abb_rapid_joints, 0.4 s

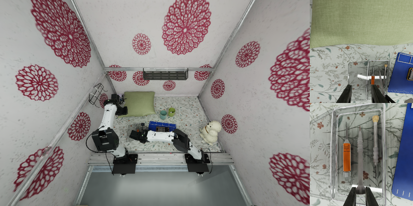R joints 76 131 107 -45 22 73, 187 188 62, 47 22 -86, 5 -97 -22, 14. L joints 10 92 88 -71 11 3, 335 330 207, 30 -15 -94, 7 -98 18, 30. Camera -127 64 887, 66 -1 -75, -1 -100 1
T_ROB_R: MoveAbsJ [76.3,131.3,106.7,-44.8,22.3,72.8], vmax, fine, tool0;
T_ROB_R: g_MoveTo 14.4;
T_ROB_L: MoveAbsJ [10.0,92.0,88.2,-71.5,11.3,2.7], vmax, fine, tool0;
T_ROB_L: g_MoveTo 30.0;

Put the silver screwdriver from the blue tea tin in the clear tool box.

T_ROB_R: MoveAbsJ [76.7,133.1,104.9,-41.9,21.6,73.5], vmax, fine, tool0;
T_ROB_R: g_MoveTo 10.7;
T_ROB_L: g_MoveTo 30.8;
